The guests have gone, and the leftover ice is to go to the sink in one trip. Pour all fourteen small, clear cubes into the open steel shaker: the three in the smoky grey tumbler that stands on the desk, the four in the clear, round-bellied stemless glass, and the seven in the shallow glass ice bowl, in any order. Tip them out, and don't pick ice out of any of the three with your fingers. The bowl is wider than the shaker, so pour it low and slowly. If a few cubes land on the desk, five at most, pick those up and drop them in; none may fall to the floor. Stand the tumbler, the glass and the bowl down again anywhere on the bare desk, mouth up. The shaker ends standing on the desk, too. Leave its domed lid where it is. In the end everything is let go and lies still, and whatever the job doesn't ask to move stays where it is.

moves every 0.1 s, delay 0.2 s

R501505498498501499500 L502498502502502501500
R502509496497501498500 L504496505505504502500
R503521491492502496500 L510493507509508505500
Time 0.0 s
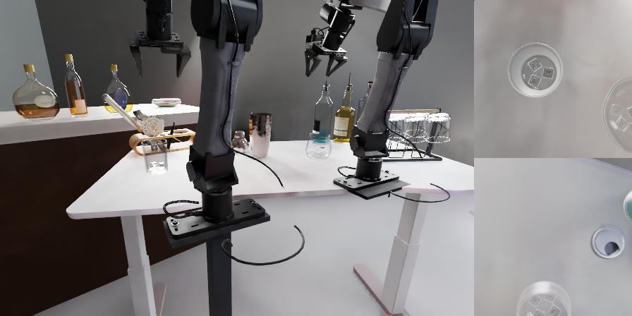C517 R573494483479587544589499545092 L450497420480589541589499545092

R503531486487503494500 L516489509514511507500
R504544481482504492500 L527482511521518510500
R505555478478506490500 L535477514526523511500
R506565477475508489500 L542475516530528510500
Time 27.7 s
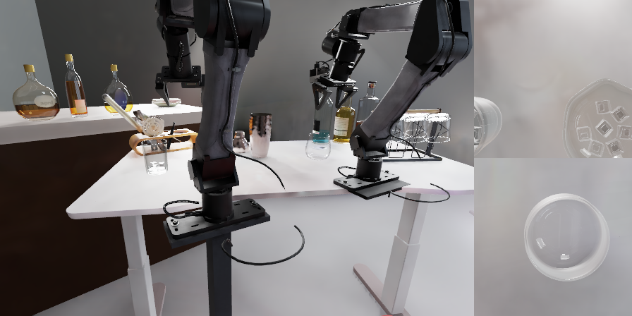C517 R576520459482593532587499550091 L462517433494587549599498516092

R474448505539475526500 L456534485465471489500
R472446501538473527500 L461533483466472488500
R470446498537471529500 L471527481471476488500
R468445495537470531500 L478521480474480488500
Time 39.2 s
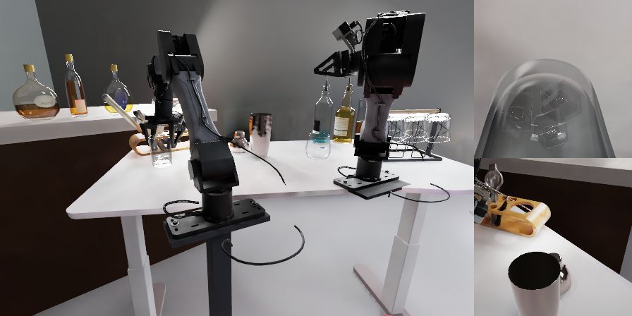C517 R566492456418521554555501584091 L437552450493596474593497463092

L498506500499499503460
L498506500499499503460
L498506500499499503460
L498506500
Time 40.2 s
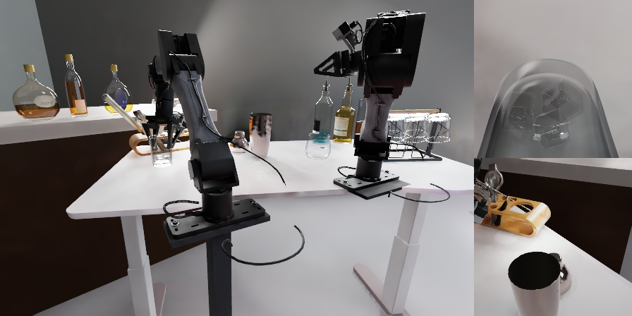C517 R566492456418521554555501584091 L438552450491596474593498463074

L530446531527498496490
L546436544536498493490
L557433551540498491490
L566434554542498488490
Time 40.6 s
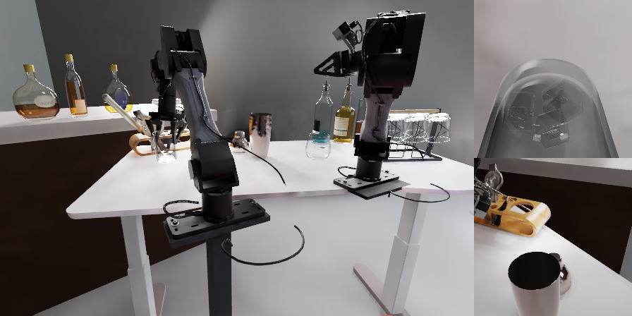C517 R566492456418521554555501584091 L442548454493598484593501464074

L569434558543498486490
L570431560545498485490
L569424562548498484490
L570416562551498484490
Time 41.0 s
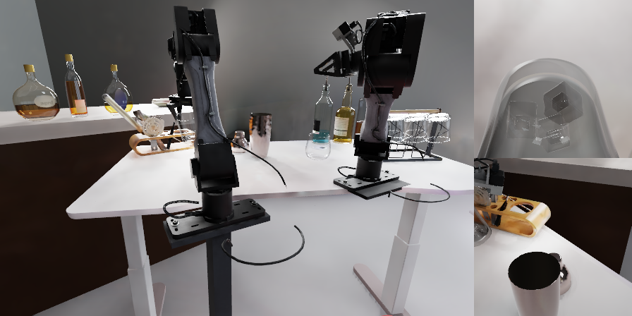C517 R566492456418521554555501584091 L461535467502599514594504465074

L570408562553498483490
L570402560554498484490
L569398558555497484490
L572398552553497484490
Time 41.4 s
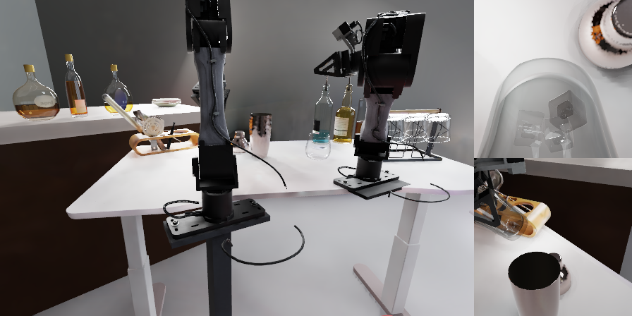C517 R566492456418521554555501584091 L482524479511589545595504468074

L574397547552497483490
L573405541548496484490
L569411537545495484490
L556422530538494486490
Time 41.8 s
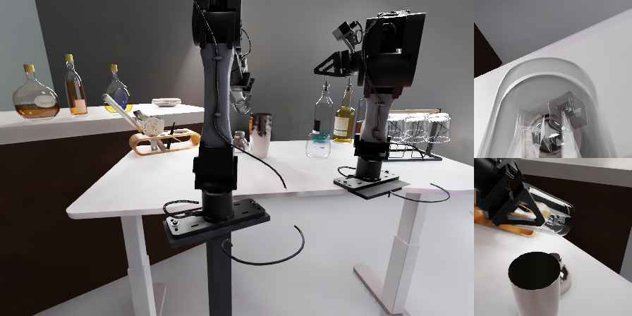C517 R566492456418521554555501584091 L507515490520571568595502469074

L544429527533493487490
L525438523527493490490
L513449519522494492490
L502454518519495493490
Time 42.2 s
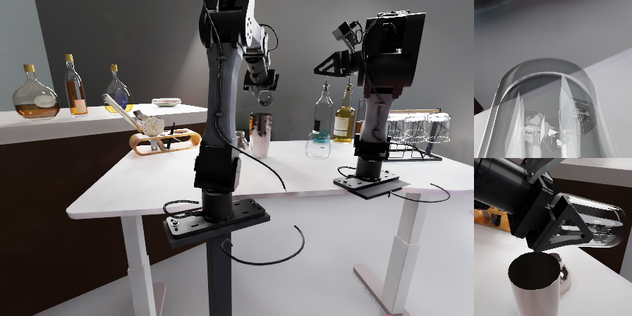C517 R566492456418521554555501584091 L528511494525558578595500469074

L500455517519496494490
L500453517519497494490
L501451517520498494490
L501450517520499494490
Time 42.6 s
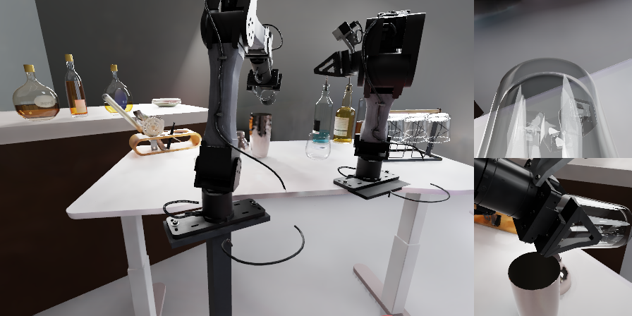C517 R566492456418521554555501584091 L529511494523557579596499473074

L502450517520499494490
L503450516520499494490
L503450516520499494490
L502450517520499494490
L502450517520499494490
L502450517520499494490
L503450517520499494490
L502450517520499494490
L503451516519499494490
L503453515518499494490
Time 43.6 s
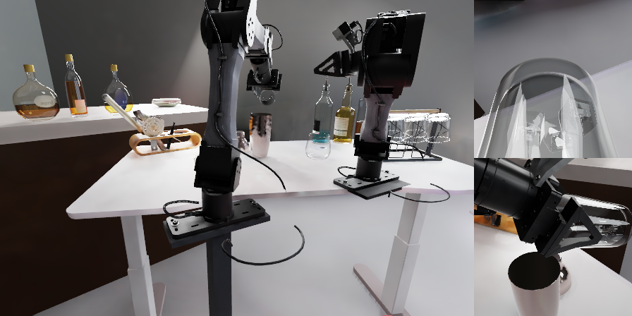C517 R566492456418521554555501584091 L529511494522556580596500473074

L503454514518499494490
L502453514518499495490
L502454514518499495490
L502454514518499495490
L503454514518500495490
L503454514518500495490
L503454514518500494490
L503454514518500494490
L503454514518500495490
L504454514518500495490
L504454514518500495490
L503453512519500494490
L502452511521500494490
L502446509527500492490
L502438507533501491490
L502428505537501489490
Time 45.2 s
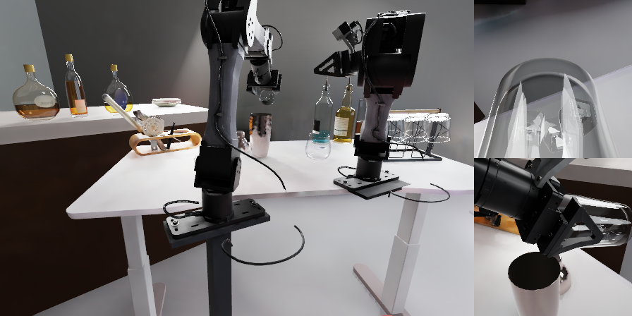C517 R566492456418521554555501584091 L529512495522555581597500474074

L502415506537501490490
L503407508535501490490
L503406508533501491490
L502414506529501492490
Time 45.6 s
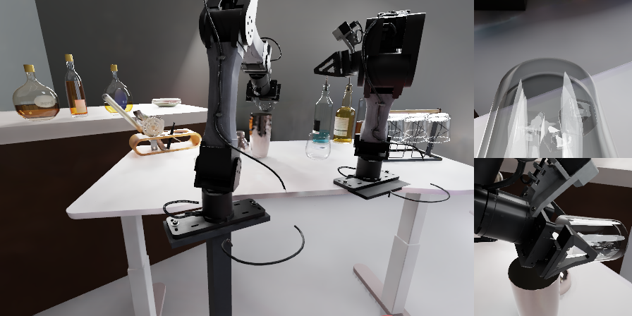C517 R566492456418521554555501584091 L529518494523550584597499474074

L502423504526501493490
L501426500528501492490
L501427500527501493490
L500427500526501493490
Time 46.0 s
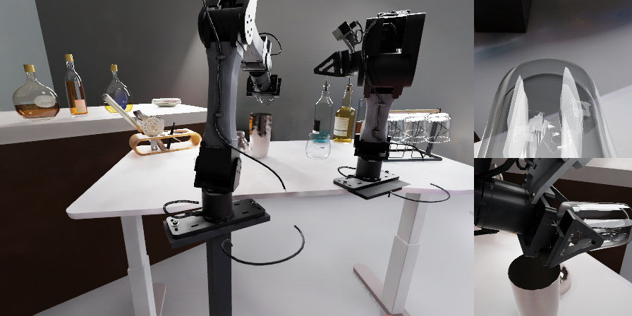C517 R566492456418521554555501584091 L529513496524543587596499474074

L501423503526501493490
L501423503526501493490
L501424502525501493490
L501426501524501493490
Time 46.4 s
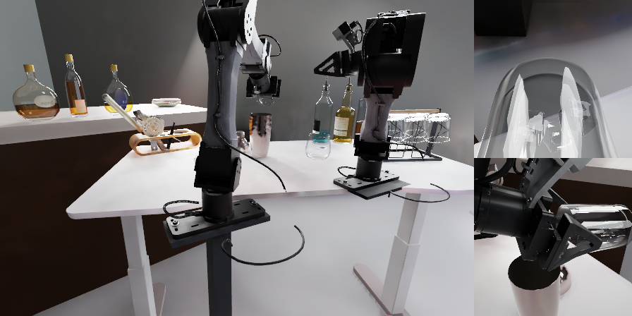C517 R566492456418521554555501584091 L529513495524542588596499474074

L501427501524501494490
L501427501524501494490
L501427501524501494490
L501427501524501494490
L501427501524501494490
L501428498527501493490
